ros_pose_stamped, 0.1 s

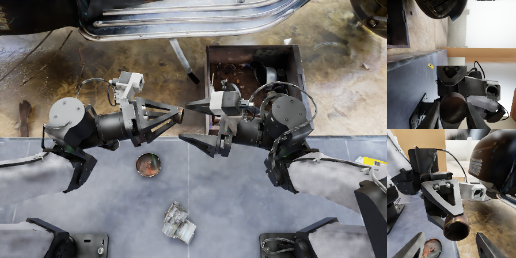R 238 -11 350, 18 98 -2, 98 -18 -2, 64. L 250 22 353, 23 -97 -1, 2 0 100, 32. Camera 8 -16 884, 37 -1 -93, 0 -100 1
right_pose: {position: {x: 0.2384, y: -0.0111, z: 0.3499}, orientation: {x: -0.556, y: -0.451, z: -0.532, w: 0.453}}
right_gripper: {position: 0.0638}
left_pose: {position: {x: 0.2505, y: 0.0221, z: 0.3533}, orientation: {x: 0.704, y: 0.089, z: 0.077, w: 0.700}}
left_gripper: {position: 0.0324}

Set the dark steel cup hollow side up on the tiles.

right_pose: {position: {x: 0.2471, y: -0.0063, z: 0.3533}, orientation: {x: -0.558, y: -0.440, z: -0.548, w: 0.440}}
right_gripper: {position: 0.0627}
left_pose: {position: {x: 0.2513, y: 0.0226, z: 0.3523}, orientation: {x: 0.705, y: 0.092, z: 0.077, w: 0.699}}
left_gripper: {position: 0.0215}
